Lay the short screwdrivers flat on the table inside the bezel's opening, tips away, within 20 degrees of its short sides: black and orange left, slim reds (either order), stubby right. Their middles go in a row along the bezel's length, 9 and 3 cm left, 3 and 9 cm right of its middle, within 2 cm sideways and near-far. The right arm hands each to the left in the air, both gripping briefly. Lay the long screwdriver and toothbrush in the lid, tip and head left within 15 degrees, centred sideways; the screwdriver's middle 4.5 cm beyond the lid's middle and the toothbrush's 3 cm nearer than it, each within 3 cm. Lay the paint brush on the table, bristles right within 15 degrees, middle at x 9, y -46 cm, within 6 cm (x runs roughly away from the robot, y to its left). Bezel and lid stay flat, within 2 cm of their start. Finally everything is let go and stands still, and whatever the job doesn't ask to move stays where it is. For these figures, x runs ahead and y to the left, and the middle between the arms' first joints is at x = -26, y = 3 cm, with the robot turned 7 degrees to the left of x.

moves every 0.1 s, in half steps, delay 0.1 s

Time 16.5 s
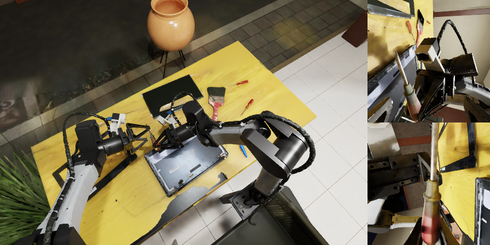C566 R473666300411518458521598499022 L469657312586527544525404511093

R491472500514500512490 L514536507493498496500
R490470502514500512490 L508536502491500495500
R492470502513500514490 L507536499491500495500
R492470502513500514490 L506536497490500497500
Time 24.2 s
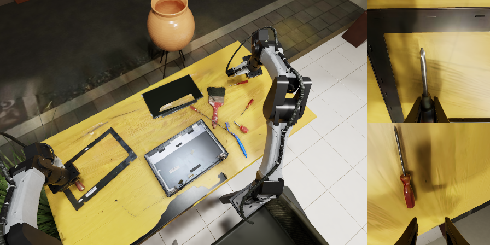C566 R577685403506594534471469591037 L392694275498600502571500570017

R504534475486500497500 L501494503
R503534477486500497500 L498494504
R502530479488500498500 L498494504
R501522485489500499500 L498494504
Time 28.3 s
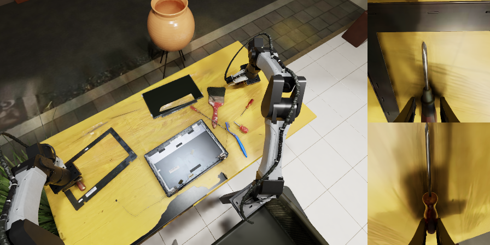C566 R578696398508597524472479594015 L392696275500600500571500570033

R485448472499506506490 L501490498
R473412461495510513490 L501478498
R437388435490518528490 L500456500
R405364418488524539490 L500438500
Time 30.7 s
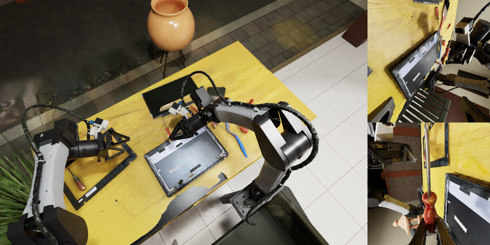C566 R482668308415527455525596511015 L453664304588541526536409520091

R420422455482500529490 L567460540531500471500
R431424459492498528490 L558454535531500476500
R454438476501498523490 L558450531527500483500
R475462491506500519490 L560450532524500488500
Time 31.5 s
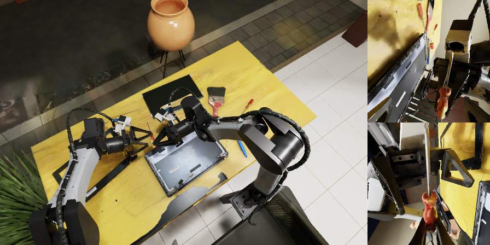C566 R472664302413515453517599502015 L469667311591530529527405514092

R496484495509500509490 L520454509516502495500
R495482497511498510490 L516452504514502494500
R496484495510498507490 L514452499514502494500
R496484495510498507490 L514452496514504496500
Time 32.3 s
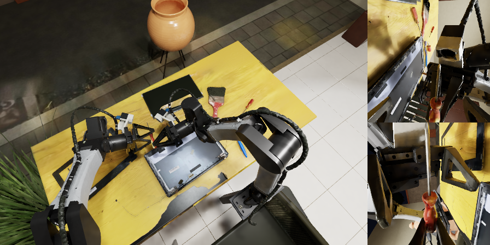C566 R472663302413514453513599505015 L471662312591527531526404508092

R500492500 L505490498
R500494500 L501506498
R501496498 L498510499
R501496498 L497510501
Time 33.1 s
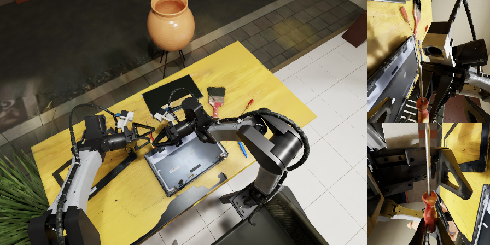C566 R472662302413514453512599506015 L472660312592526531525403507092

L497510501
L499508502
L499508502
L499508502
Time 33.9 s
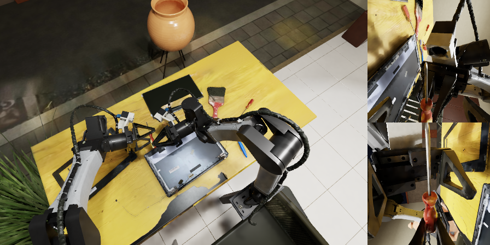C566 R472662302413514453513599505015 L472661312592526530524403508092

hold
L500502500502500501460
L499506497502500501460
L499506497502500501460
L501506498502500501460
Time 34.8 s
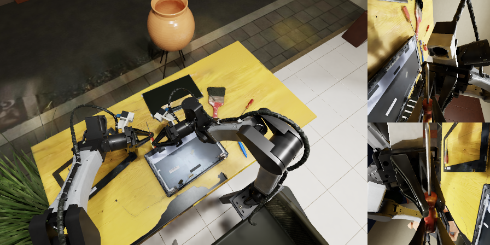C566 R472662302413513453512599506015 L471662312592526530525403507012

L502506496
L502504496500500500489
hold
hold
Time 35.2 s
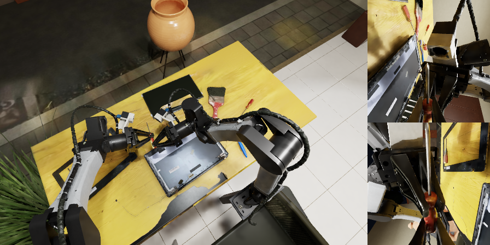C566 R472662301413514453513599505015 L472662312592525530524403507012

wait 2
R499496502
hold
R499496502
R499496502
R499496502502500501516
R499496502502500501516
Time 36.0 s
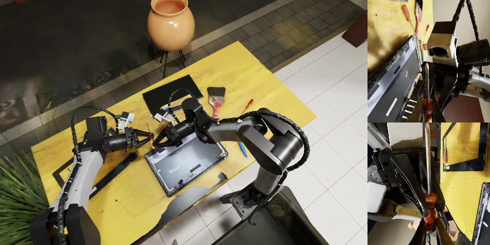C566 R472662301413514453513599505017 L472662311592525530524403507012

R499496502502500501513
L499494502
L501492503
L502492501
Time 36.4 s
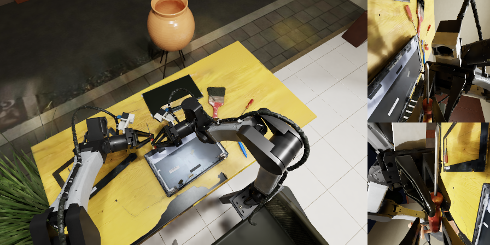C566 R472662302413514453513599505029 L472663311592526530525404508012

R518498509 L482488495
R535496519 L464484490
R566498537498500490500 L431490477491498513490
R593502556497502480500 L398502466479496527490
R619512570493506462500 L377524451462492546490
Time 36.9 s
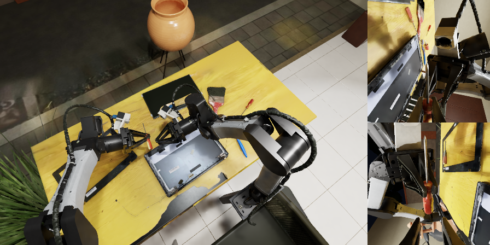C566 R478659309412517457515599508030 L463659311589531533531405506012

R641526563488506446500 L373552433445488557490
R664542557478510430500 L382566419432486564490
R686548567475518414500 L385568421430484567490
R708558578471526401500 L385566426433480571490
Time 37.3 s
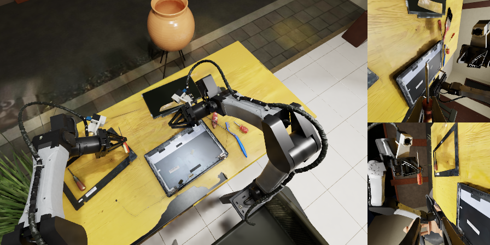C566 R491657323412531465529595511030 L443661304572563531556422528012

R718560572468530393500 L382568428437474573490
R713558556466534394500 L375570429438468574490
R687560536465534400500 L366562432444464577490
R667564532467538408505 L358560434452462579490
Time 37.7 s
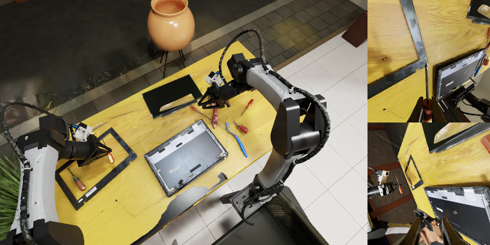C566 R522659343427567484568573497030 L427670296541589517574456552012

R660564544472544413505 L351562435458462580490
R662564557478552418500 L368572442469468567490
R668562568483558421500 L382572453480474555490
R667564570489560426500 L416564476490482536490
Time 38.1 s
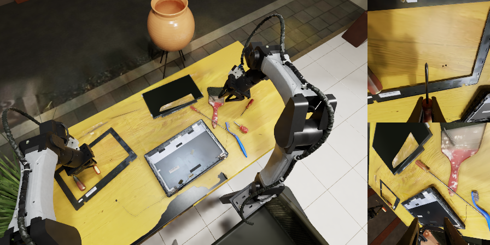C566 R544664355454589497587544477034 L410684286511599501574491566012

R663566573495560432500 L442556494497488523490
R658570573499558438500 L464544504497492514490
R657572576504554446500 L479546500494494508490
R634584564506546454500 L487542495491494504490
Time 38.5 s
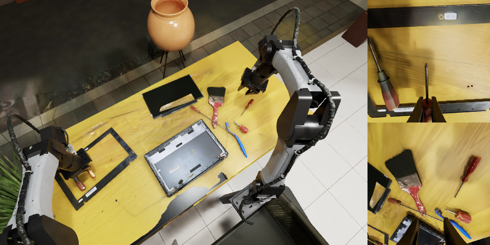C566 R569671368484598510586519453034 L404689287503600502573497568012

R612596550505540460500 L491538491490494502490
R572604522497530471500 L492528489492494502490
R541612499485522481500 L494524490493494501490
R523602487481514488500 L494522490493494501490
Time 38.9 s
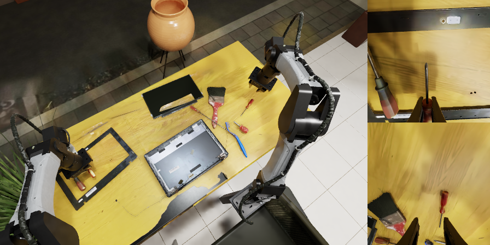C566 R579679374497599515582511444034 L404690287502600502573497568012

R516586483480510491500 L495522488491494500490
R515564481483508493500 L495520488493494501490
R513550480485508494500 L496516491493496501490
R511542479485508494500 L495506493
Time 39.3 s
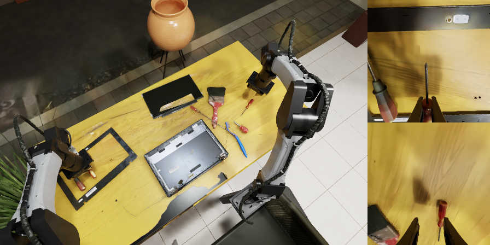C566 R580685374499599513581508442034 L403693286502600499571499570012

R509542478484506496500 L497502496
R510542476484506496500 L499498497
R510542476484506496500 L501496498
R508536477486506497500 L501496498
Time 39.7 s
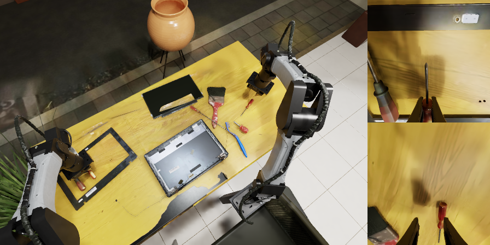C566 R580687374500599511580507441034 L403693286502600498571500570012

R504524480490504497500
R502512488494502499500
R501502494
L499496502
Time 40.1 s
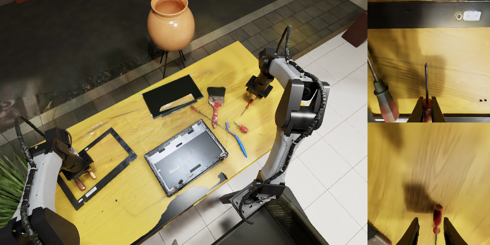C566 R581690371502600507579503439034 L403693285502600497571500570012

L499496502
L498496504
L500496504
L500496504
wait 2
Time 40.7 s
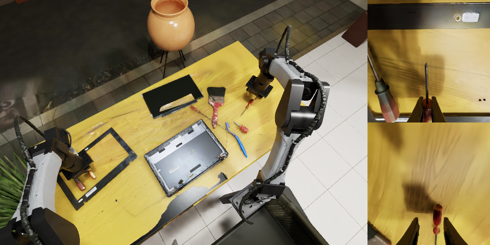C566 R581690371502600507579503439034 L403693285502600498571500570012

hold
R502510492496500503500 L500516496496500498490
R502522483493500505500 L500532491493500496490
R501534480488500505500 L502542488491500495490
R500542479486500506500 L503546486489500494490
R497544480486498506500 L503532490493500496490
R496540482488498505500 L502522492
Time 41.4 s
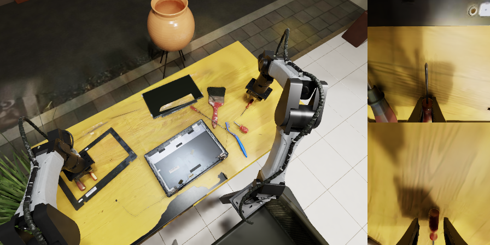C566 R581696369501600501579500439034 L403697284503600495571501571012

R497536485490498506500 L502522492496500498518
R498534483490498506500 L502522492496500498518
R497534485491498504500 L502512496498500499515
R495532484491498504500 L505502507503502499500
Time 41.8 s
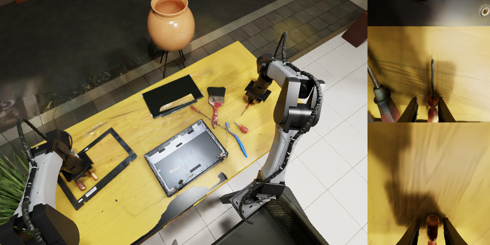C566 R581697369500600499579500438034 L402697283503600493570503571028

R495522488494498503491 L505482507
R496512491496498503491 L504462509
R496512491496498503479 L513428509508516493500
R496512491496498503484 L522402505512530486500
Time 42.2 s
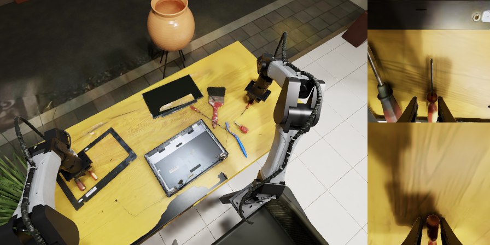C566 R581697369500600499579500438018 L401693285502600495571502571028

R498494490496498503491 L545396501519552476500
R498476490499498502495 L560386502528568469500
R486442484497494505493 L572394504537578468500
R477406479495488509493 L578406507542582468500
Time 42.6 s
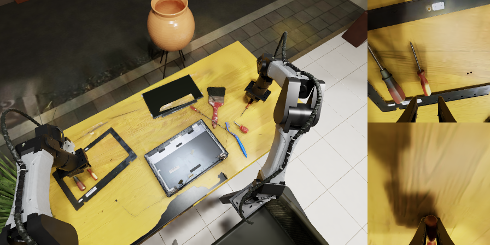C566 R581697367500600497579499438014 L407681285513599501586488549028

R440380464491474520487 L584426508547584471500
R412362449490462528490 L591442507549586472500
R377374424483450541490 L594454511554586474506
R355390407479440548490 L591456521562584476506
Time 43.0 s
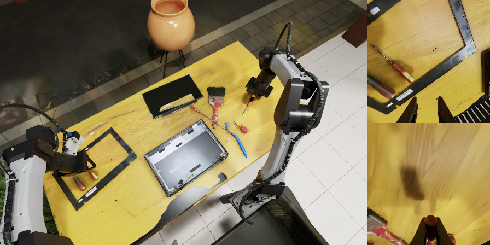C566 R573683363492599491586502449014 L417673284529595511595470510030

R348410397477436556490 L592456526569584480510
R349420395478436563490 L592454531575582483507
R351422401489436571490 L591456533580580486511
R352422404500438577490 L590456532584578486507
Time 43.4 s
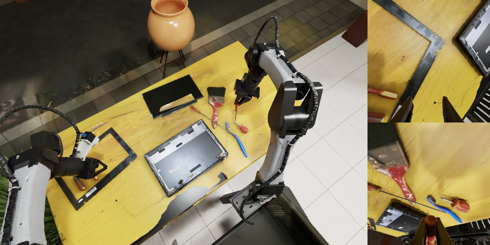C566 R552675350473592473595521476014 L428671285544587521587464467043

R351424401502440582490 L588458531587576489510
R350428403501442584490 L587458532591572491507
R347434403500444586490 L589456533594570493511
R347436401499448588490 L589454533598566495507
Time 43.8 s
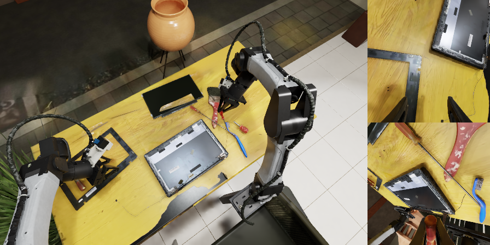C566 R531669337453579460585552503014 L439670287556576532569478431055

R347434401496456584490 L587452532601562497510
R349432404494464580490 L585452531603560498507
R362436414496472572490 L584448533606556500511
R374442422498480567490 L586448534610552502508
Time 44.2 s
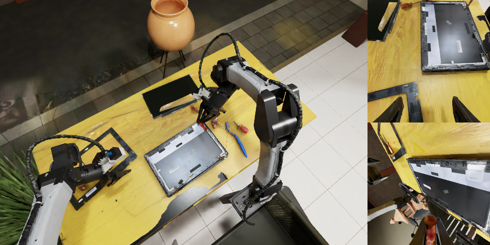C566 R509664322441559445561577518014 L450670289567561542547509412068

R394450439500488559490 L588446531611548504511
R407450453502494551490 L588442531613546505507
R425450467505500541490 L586436534615540509510
R439450474504502531490 L587434532617538510507
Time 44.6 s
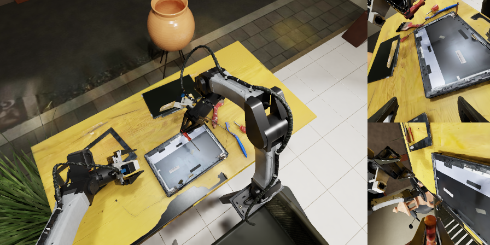C566 R495663314436547439544587521014 L462670292574544551529546416081

R459458483503504524490 L590430532621532512511
R473468490500504521490 L591426533622528513507
R486482493498504517490 L593434533620522513506
R489488492499504515490 L599446532615518513500
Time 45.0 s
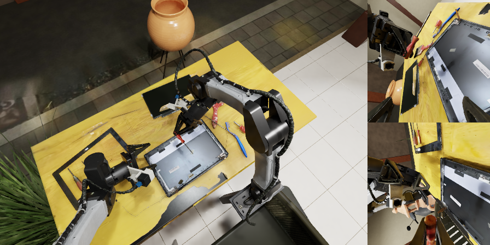C566 R492664312433545441541589522014 L477667297580520557513586451092

R490484493499502515490 L591448533604510512500
R489478494500502513490 L580444533596504510500
R489470494500502513490 L564442534573500507500
R489470494498502512490 L556442536553498503500
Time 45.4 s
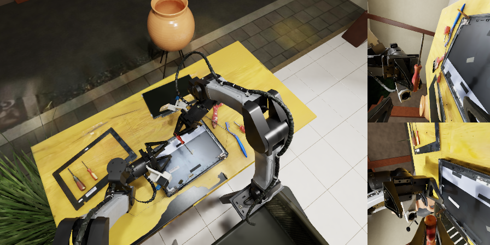C566 R491665312433545441540589522014 L490665303582504557507598483092

R490470493498502512490 L547450531535498503500
R490470493498502512490 L543466525522498501500
R493472492498500512490 L532484517513498500500
R495476493500500509490 L526494511509500500500
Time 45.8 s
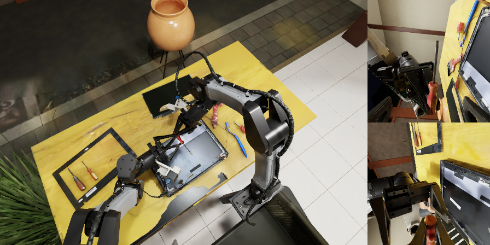C566 R491663312431543441538590521014 L495661307581499558506600493092

R497484494499500506490 L518496505507500499500
R498492495 L513494500
L512494495
R501504498 L513494493
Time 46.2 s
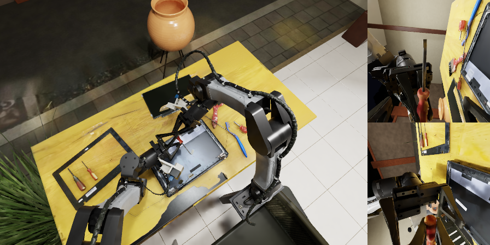C566 R490661312430540441535591521014 L496661309581499559506600493092

R501504498 L513494493
R501504498 L513494493
L510494494
L505496496
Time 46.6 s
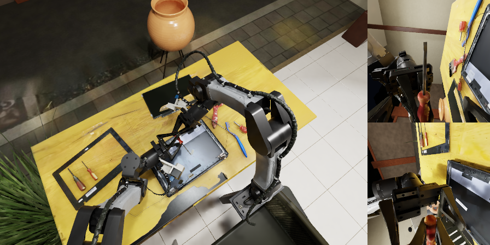C566 R490661311430540441535591520014 L497660308581498558506600494092

hold
hold
hold
hold
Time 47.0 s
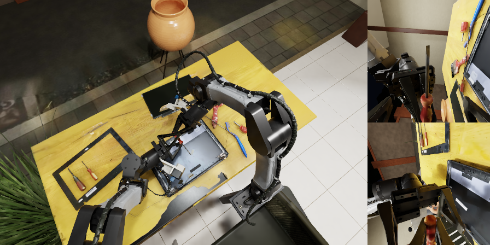C566 R490661311430540441535591520014 L498660308581496558507600497092

L499504497
L499504497
L499502497497500501460
L500498496497500501460
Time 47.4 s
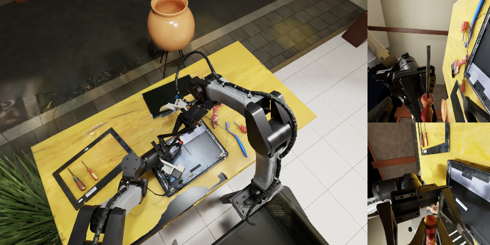C566 R490661311430540441535591520014 L497660308581497558507600497075

L500496496497500501460
L499494497497500501460
L499492497500500500463
L501490498500500500483
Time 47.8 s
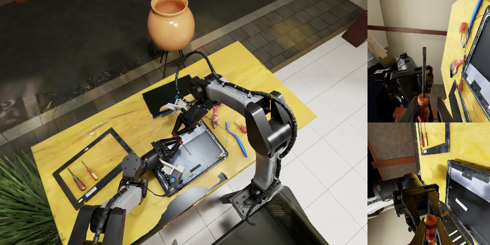C566 R490662311430541441535591521014 L497660308581497558507600496014

L500494500497500501495
L498494499
L498494499
L500494500497500501488
L500494500
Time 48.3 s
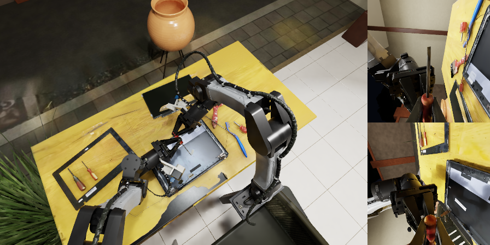C566 R490661311430541441535591521014 L497660308581498558506600496013

L500496500
L500496500
L500496500
hold
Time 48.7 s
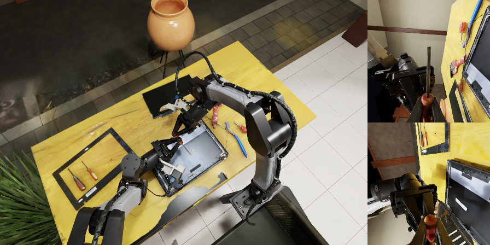C566 R490661311430540441535591521014 L497660308581498558506600495013

hold
hold
hold
R501500503500500500517
R501500503500500500517
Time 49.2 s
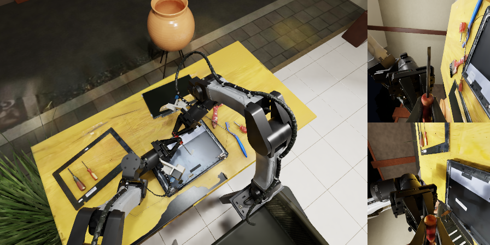C566 R490661311430540441535591520016 L497660308581499558506600495013

R501500503500500500514
L500494500
L500494500
L500494500
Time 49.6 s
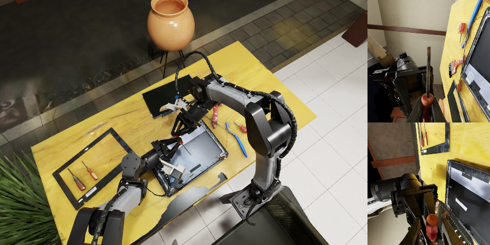C566 R490661311430540441535591521029 L497660308581499558506600493013

R514494512 L482496491
R526486523 L465496481
R563492535511500492500 L441502478478500495490
R596508542518502483500 L416504483450498492490
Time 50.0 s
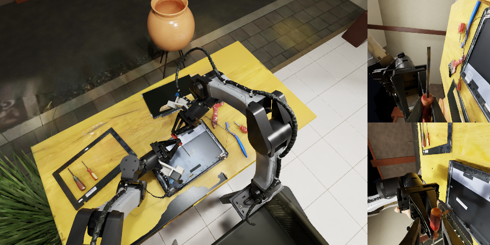C566 R492657315429541443533591524030 L494661306581500559507599491013

R632528541535502469506 L413506488428496487490
R654532538552498457506 L420516485414494484490
R662532531566494449506 L434536483401492482490
R662534531571492443500 L439544483395488481490
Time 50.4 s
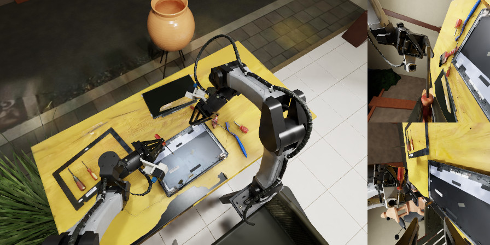C566 R516659324436565460549575543037 L478658305577517562516589456013

R658546534571492438505 L441542483396482479490
R656554544572492436500 L440540477396478479490
R658558552571492434506 L441540475398472480490
R661556558573492430500 L440538477399466481490
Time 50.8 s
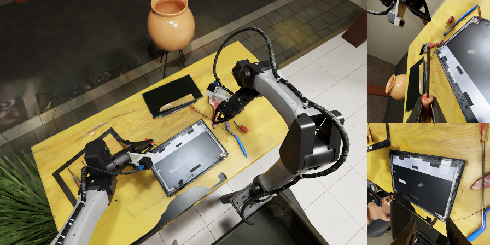C566 R536663327454587482563546563043 L470661305573535559528563428013

R664558562570492431505 L442536474401460482490
R665560565569492430500 L440534473405456483490
R643570560560494439500 L440534473406450484490
R620576552551494446500 L440538473407446487490
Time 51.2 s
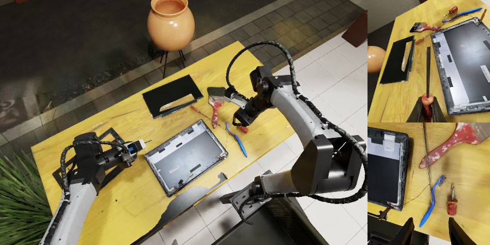C566 R558672331482598508568506573047 L461662304564554555548528417013

R578574541531494458500 L440544473409442488490
R548568532514496469500 L439552474409438488490
R528552528507498479500 L437556474411432489490
R519552515497500485500 L435554473414428491490
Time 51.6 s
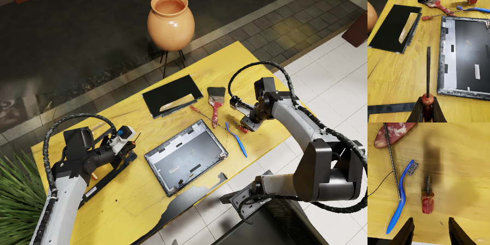C566 R567682334496599517565490576047 L452663303551571548572496430013

R515538506497502489500 L435550473420426494490
R513526505499502493500 L433548473425424496490
R512516504501502494500 L430548474428420498490
R510516503501502494500 L431550472432418500490
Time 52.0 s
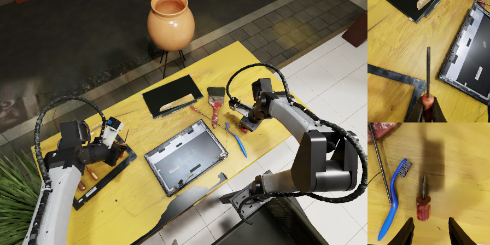C566 R567685335498599515564490576047 L442667301534586538592476470013

R509516500501504494500 L428550473436414502490
R509516500499504493500 L426550472438412506490
R509514500498504495500 L424550473443410509490
R506510501 L423552470447410510490
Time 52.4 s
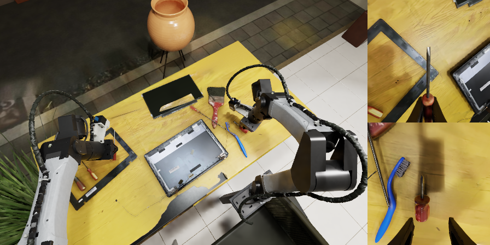C566 R568686335500599515564489576047 L433670301520594528597476511013

R502504501 L418556470451408515490
R500502500 L415562469455408517490
L412576469461418518490
L413588468467428516490
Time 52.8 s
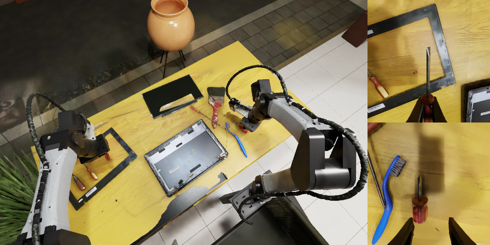C566 R569687335501599515565488575047 L423676299504598517584487553013

L434596472474452511490
L457596479478472507490
L478584486483488502490
L489576487484496501490
